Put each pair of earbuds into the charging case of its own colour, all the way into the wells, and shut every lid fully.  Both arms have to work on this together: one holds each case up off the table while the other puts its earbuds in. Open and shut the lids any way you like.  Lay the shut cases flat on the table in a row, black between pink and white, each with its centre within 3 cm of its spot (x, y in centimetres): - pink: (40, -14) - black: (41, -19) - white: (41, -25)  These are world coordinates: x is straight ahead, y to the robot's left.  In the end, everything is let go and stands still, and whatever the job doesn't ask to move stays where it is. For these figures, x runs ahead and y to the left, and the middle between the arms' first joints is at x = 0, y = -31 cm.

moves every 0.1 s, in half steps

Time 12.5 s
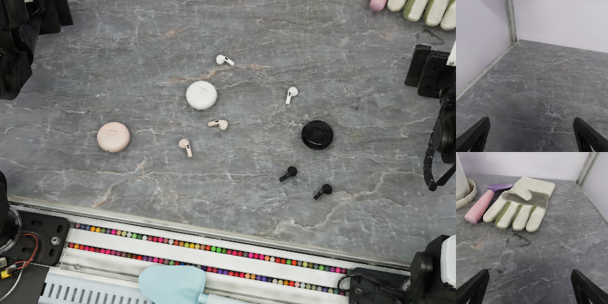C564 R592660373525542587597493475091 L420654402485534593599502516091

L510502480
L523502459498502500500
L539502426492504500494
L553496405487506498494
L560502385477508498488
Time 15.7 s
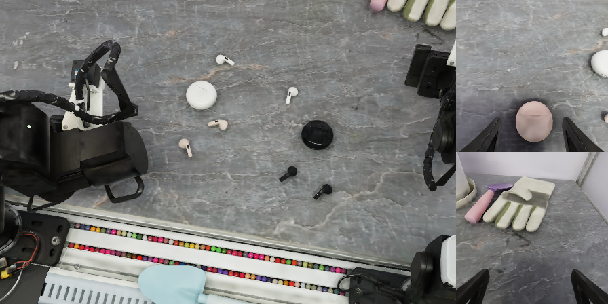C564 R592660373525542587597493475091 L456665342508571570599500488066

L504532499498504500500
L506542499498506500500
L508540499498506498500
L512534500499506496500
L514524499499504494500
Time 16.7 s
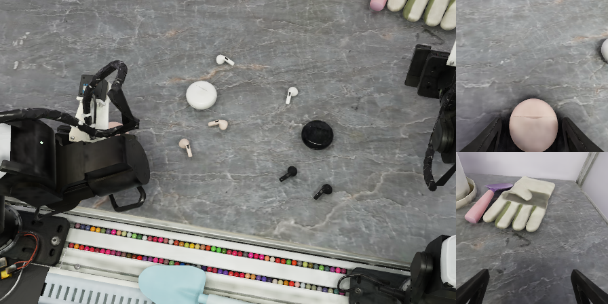C564 R592660373525542587597493475091 L457672341510570570599501486066

L502508498
L504508497
L504508497
L504506497
L502504498
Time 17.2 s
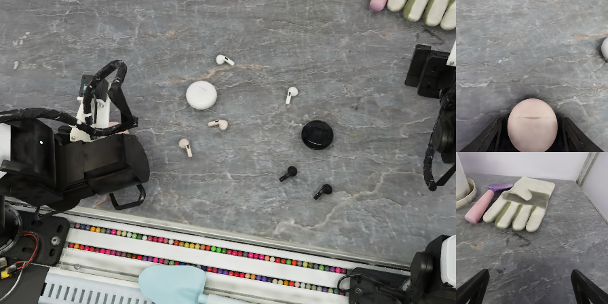C564 R592660373525542587597493475091 L457673341511571570599500485066

hold
hold
L500502498500500500460
L500502498500500500460
L500502498498500500460
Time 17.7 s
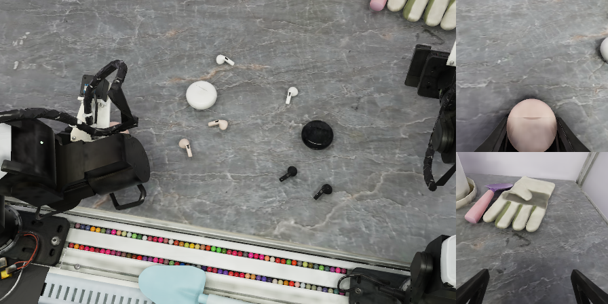C564 R592660373525542587597493475091 L457673342511571570599500485049

L498502498498500502460
L498502498498500502460
R481486495495500505495 L502484498
R462470491489498508495 L504466499
R423456482477496519484 L523440506511508506490
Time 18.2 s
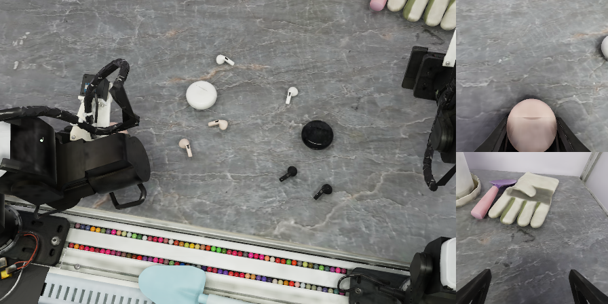C564 R588658372523546586597495477084 L457672341510572569599501485049

R396450477466496527486 L546418516528516509490
R381470463450498536476 L568416524546526518490
R378498446432500541482 L573422531559532523490
R383520432421502543473 L576428537568534528490
R386520426417502544482 L587424541573536523490
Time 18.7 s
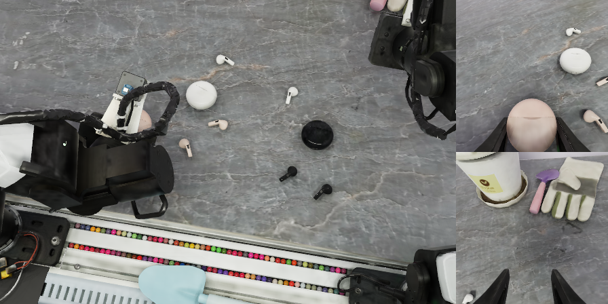C564 R564646371505564577598510486048 L467664343515561578593518469049

R388520423415502546473 L595422541575536519490
R384518422415498548481 L597422539574536515490
R379512421415496548476 L592424534567532512490
R375502422418496550485 L593418531560526505490
R369496423420494550487 L584416527548516495490
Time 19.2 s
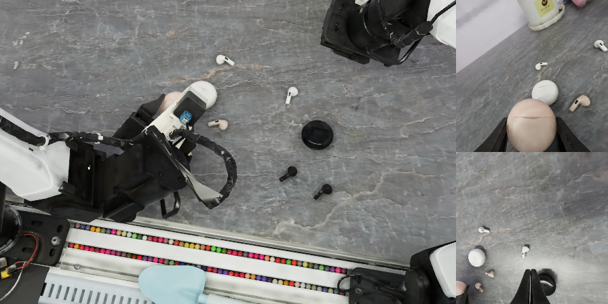C564 R539645363477590537593532480002 L485659348531533589574550455049

R366490424420494550500 L570418526537508489490
R361486422424494549500 L544428518524502485490
R360482425425494547500 L529438515515498483490
R364482426433494543500 L516452511509496484490
R369482433440496538500 L510462510507494484490
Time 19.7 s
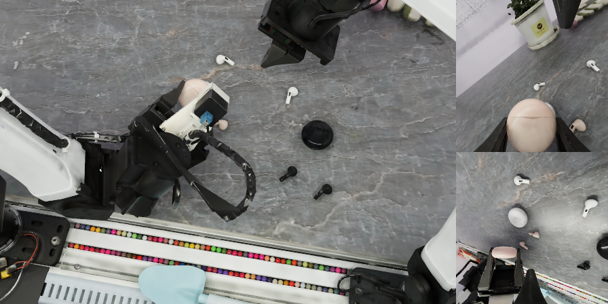C564 R512643354451587499583547469000 L491654350536524590571555457049

R387490440453498529500 L510466508505494485490
R399494450462498523500 L510466508505494485490
R424502463474500515500 L505472507504494487490
R439508479483502509500 L501480506502496491490
R461506489491502506500 L498490502501498496490
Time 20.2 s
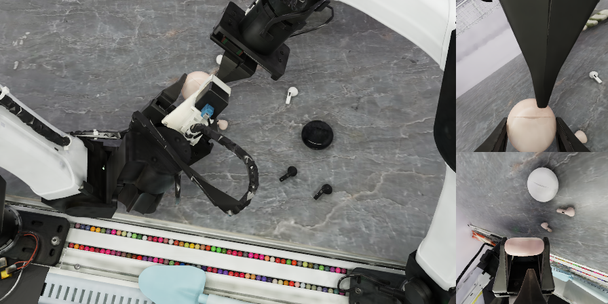C564 R496644347442580484578549462000 L492651351535520592575552460049

R478502494493502503500 L500494500
R489502494494502501500 L500496500
R493502493494500501500
R494502491494500501500
R494504491494500501500
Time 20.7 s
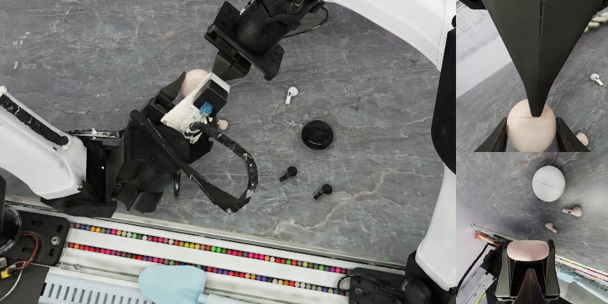C564 R495644348441579484577550461000 L492650351535519592576551460049

R494504491494498499500
R497504493
R499504494
R500496498
R500492500
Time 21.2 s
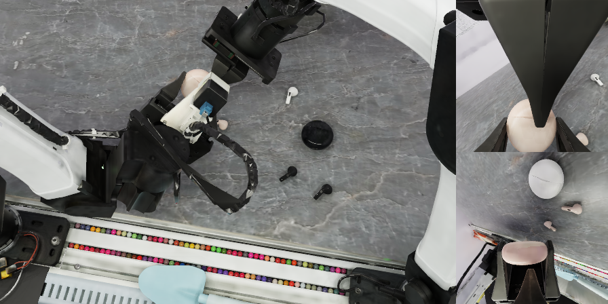C564 R494645346441579482578548460000 L492650351535519592576551460049

R500492502
R500496500
hold
hold
hold
R493506503505502503500
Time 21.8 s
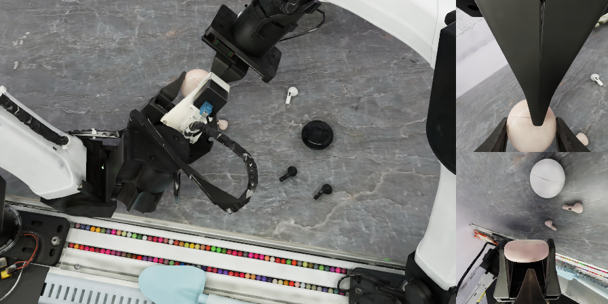C564 R494644347441579482578549460000 L492650351535519592576551460049

R485514507509504506500
R486520513507504505500
R491520518505506503500
R499508525505506503500
R503510528504504501500
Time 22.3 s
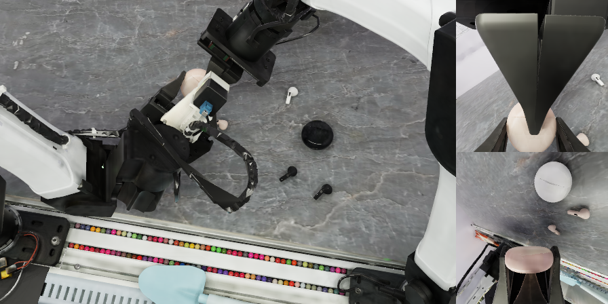C564 R492646347440578483577551461000 L492650351535519592576551460049

R508512533
R509512537
R512512544504504501500
R517514548506504499500
R519512549508504499500 L503498495
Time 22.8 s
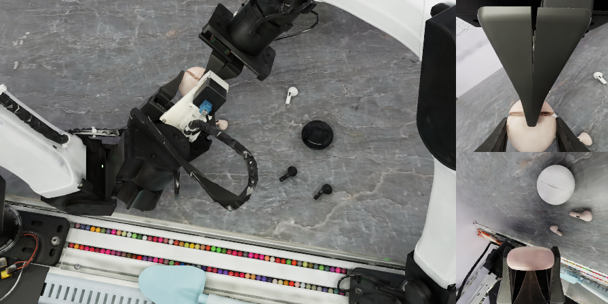C564 R492646350438576481576552460000 L491650352534520592576552461049

R521510545509504496500 L504498497
R534506528509496496514 L504496497
R546500516511488494506
R543510502519464490506 L474500501502492498490
R533522490526442487500 L447504500502486498490
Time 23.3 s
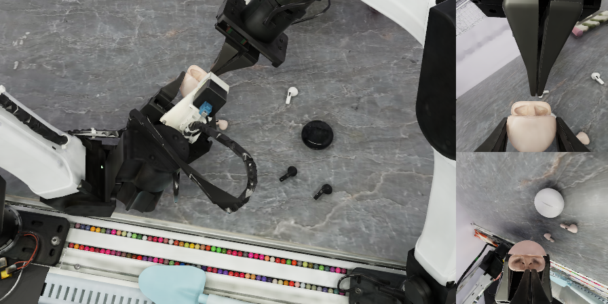C564 R497646354440578483579554470006 L491650351535520592576552460049

R521534482532426484510 L404504508500470500490
R520542476533418482508 L371504516500454500490
R517540472533414482511 L350504524500440502490
R518534476535412481507 L334514527501432508490
R521532480535410481510 L324522529501426514490
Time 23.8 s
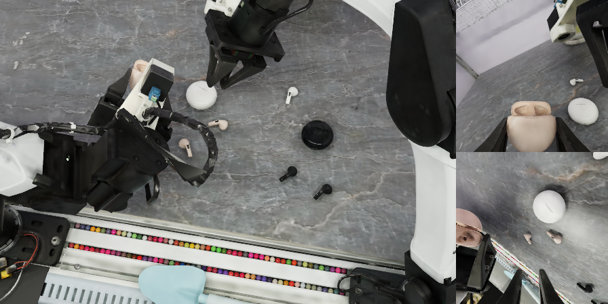C564 R498651351457587475584549523022 L471649353512520597587545480049

R521532482535410479507 L322516527501424516490
R521534484535410479511 L324506525503426516490
R522534486535412479507 L315500523505426515490
R522534490535412479506 L318494518505436517490
R523534494535412479500 L337488510506448519490
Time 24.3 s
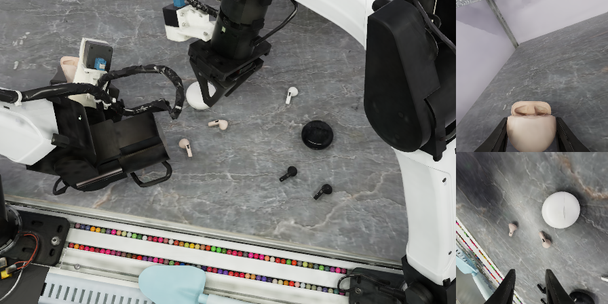C564 R498654348476594477564533569035 L446652359474524593588545513049

R522538496537412479500 L379482504507468517490
R522542496537412479500 L409484503505480517490
R522546496537414479500 L445486500504490520490
R519540503537414481500 L472488501504496520490
R516534509532434488500 L486490501502498522490
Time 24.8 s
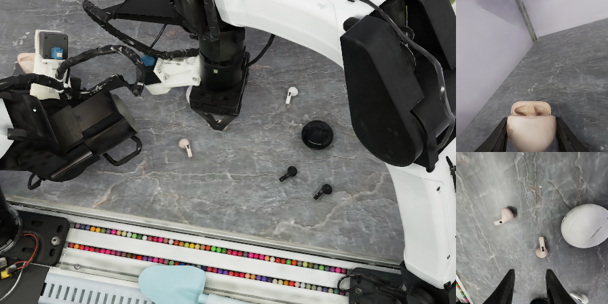C564 R499664344498599489515511598036 L432651360461523589586544526049

R511530514527452493500 L484492499502498520490
R511516516520474498500 L481492497501496518490
R507502517516486499500 L481492497503496518490
R507492513512494500500 L483494497503496514490
R506488509508496500500 L485496497500498512490
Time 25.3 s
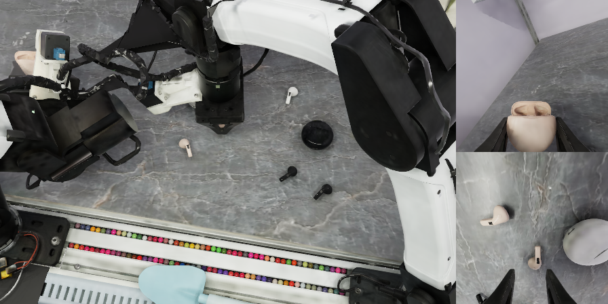C564 R500669346501600497500503600036 L430650360459520589583548527049

R509488504506498499500 L491498498500498508490
R509488502 L493500497
R508490500
R508494499
R506500497
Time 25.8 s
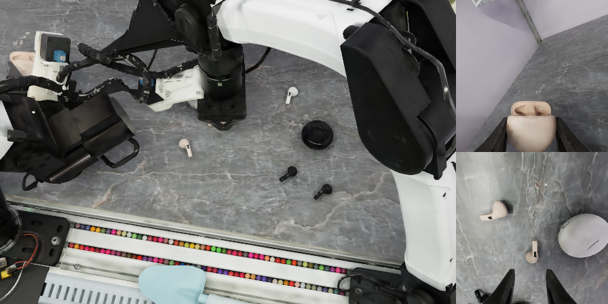C564 R500667346501600499499501600036 L429650359458519589581552527049

R504504497
hold
L504500501
hold
L504500501
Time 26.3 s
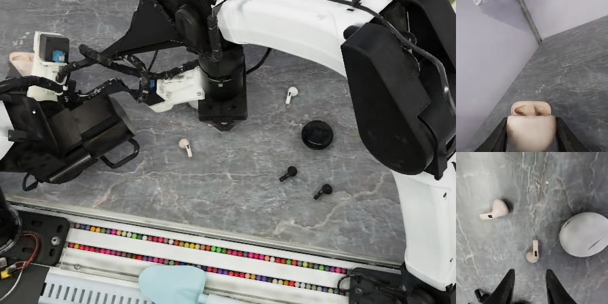C564 R501667346501600499499501600036 L429650359458519589581551528049

L504500501
L504498501
hold
hold
hold
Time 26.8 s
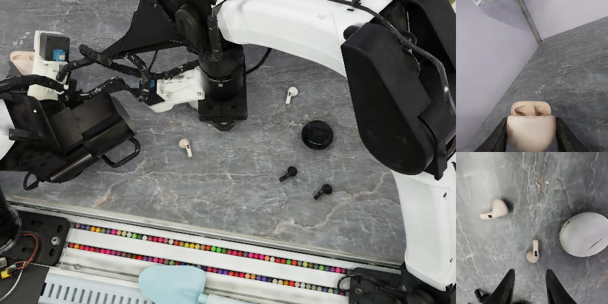C564 R501667346501600499499501600036 L429650360458519589582551528049

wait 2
R498486500500514500500
R498470500500526500500
R498468502500552500500
R495468505502572502500
R494474503502586502500
